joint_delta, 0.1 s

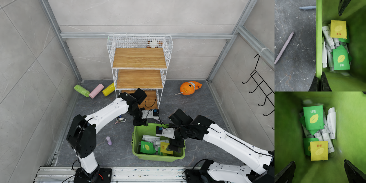R joints 46 67 57 -62 -12 -33, 145 -105 153, 6 36 -93, 99 -17 0, 86. L joints -39 100 83 -60 27 50, 238 13 157, -13 -49 -86, -99 6 11, 3. Camera -129 59 883, 65 1 -76, 1 -100 0

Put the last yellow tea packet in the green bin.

R500500499500500500501 L500499500501498496539
